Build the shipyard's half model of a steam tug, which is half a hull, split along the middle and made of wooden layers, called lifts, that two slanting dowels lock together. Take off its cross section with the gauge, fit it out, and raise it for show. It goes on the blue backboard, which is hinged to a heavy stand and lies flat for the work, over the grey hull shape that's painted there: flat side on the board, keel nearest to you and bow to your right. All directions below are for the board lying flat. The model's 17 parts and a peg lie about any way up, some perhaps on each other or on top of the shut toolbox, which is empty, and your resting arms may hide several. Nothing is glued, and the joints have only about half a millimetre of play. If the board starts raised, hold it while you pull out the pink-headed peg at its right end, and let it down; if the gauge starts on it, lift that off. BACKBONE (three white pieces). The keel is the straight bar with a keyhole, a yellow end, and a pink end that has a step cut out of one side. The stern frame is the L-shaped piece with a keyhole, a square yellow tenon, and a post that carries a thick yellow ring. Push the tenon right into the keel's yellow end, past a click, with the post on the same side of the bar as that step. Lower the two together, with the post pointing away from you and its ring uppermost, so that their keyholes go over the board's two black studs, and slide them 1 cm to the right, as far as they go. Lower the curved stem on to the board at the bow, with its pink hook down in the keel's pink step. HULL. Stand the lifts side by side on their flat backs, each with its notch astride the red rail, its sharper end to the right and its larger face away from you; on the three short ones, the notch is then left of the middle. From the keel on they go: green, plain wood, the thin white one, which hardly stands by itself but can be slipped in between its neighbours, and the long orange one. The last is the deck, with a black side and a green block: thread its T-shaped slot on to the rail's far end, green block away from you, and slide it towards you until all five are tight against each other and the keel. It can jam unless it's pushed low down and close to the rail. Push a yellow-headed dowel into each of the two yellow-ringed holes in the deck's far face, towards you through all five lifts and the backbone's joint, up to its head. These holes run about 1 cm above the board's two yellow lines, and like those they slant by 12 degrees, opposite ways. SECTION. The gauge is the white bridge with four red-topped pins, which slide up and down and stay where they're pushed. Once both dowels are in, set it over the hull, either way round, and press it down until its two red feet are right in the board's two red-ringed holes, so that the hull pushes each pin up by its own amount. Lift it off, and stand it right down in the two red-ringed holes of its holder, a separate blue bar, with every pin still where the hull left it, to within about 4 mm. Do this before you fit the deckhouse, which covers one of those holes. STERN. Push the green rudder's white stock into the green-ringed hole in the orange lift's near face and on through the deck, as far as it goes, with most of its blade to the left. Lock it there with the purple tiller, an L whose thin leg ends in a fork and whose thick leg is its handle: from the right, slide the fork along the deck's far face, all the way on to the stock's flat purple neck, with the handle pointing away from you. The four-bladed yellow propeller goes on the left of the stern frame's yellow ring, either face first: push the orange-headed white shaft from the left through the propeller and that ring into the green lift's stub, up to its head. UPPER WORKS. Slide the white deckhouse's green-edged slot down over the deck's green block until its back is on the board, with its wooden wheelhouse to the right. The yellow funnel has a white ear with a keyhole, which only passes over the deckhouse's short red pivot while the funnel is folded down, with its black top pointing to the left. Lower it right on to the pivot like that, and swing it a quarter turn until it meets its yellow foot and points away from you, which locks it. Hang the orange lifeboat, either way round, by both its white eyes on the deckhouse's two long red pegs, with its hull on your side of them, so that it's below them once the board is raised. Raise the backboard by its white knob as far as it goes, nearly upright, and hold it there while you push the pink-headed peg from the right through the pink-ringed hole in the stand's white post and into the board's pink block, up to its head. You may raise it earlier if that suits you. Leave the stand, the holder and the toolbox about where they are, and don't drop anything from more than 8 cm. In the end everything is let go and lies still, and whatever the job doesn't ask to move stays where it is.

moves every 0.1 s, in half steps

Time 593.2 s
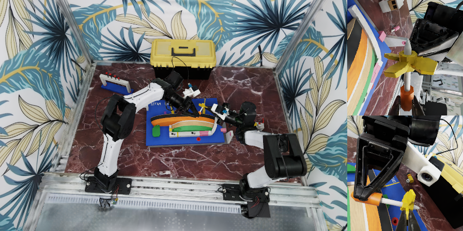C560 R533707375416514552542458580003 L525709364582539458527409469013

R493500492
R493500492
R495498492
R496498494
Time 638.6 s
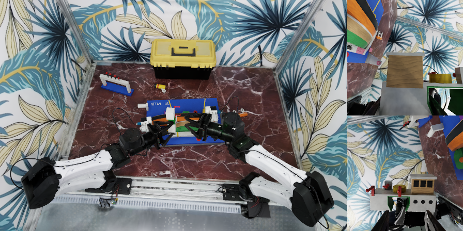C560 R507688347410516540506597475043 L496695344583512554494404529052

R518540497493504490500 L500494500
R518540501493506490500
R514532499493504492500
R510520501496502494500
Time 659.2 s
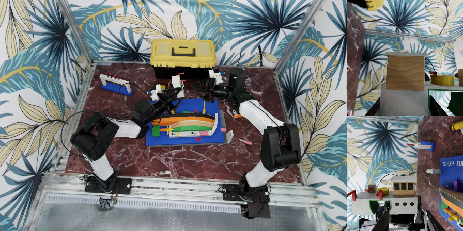C560 R516686386407521529522598499042 L505687382580485557479402503052

R469500520500498500500
R471496522
R473496522502500500500
R473498520
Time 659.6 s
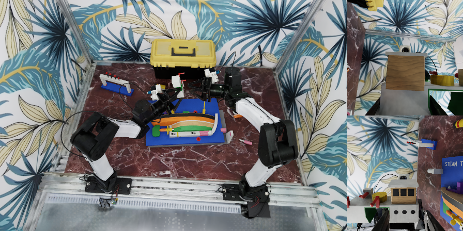C560 R512686387406521527522598499042 L505687382580485557479402503052

R473498520
R475498520
R475498520
R477498522
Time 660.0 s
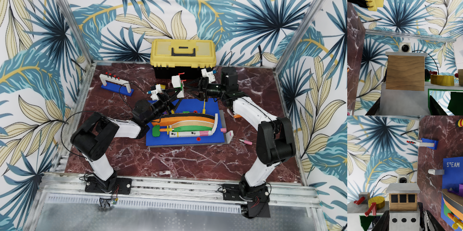C560 R509687388406521526522598500042 L505687382580485557479402503052

R475498520
R481496519
R481496519
R481496519
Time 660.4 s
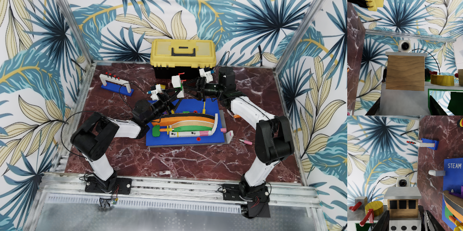C560 R507687389406521526522598500042 L505687382580485558479402503052

R481496517
R485496515
R487496513
R489496513
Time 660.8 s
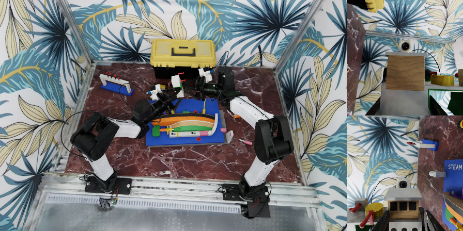C560 R506688389406521527522598500042 L505687382580485558479402503052

R489496513
R489496513
R491496509
R492498505 L504500498
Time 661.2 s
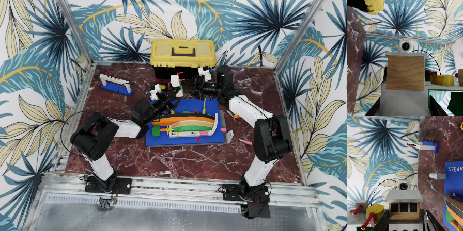C560 R505687391406521528522598499042 L504687383579485559479402503052

R496498502 L506500496
R496498500 L506500494
L508500493
L506500496
L506500496
L506500496
L506500496
L506500496
L506500496
L506500496
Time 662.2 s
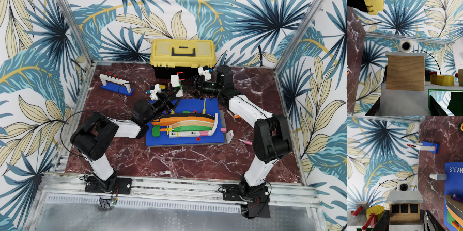C560 R505687391407521528522598499042 L504687383579485559479402503052

R498500500500498502460 L506500496
R498500500500498502460 L506500496
R500508496496498500480 L504494496
R502520494492498499500 L502492498
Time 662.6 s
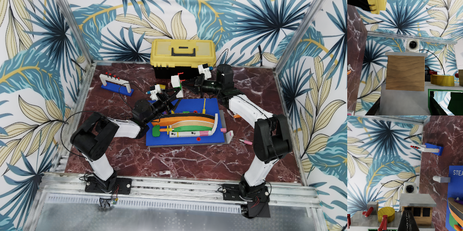C560 R505684392406519529521598502000 L505688383580486559480402504052

R502520494492498499500 L502492498
R502520494492498499500 L502492498
R502520494492498499500 L502492498
R502520494492498499500 L502494498
R502520494492498499500 L502492498
R502520494494498498500 L502492498
R502520494494498498500 L502494498
R502520494494498498500 L502494498
R502520494494498498500 L502494498
R502520494494498498500 L502494498
R519514489494498498540 L502494498
R537512484494498498540 L502494498
R549504479494498498529
R551494477 L495498508
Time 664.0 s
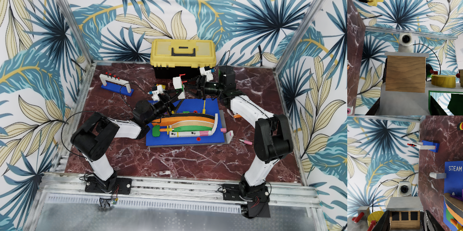C560 R508688390406521527521598497042 L507687380582484554480402503052

R551482479 L487500517498492500490
R541474485506502500500 L483506523494490502490
R537462488512502499500 L484516525492488503490
R537458490514502501500 L485518521490490505490
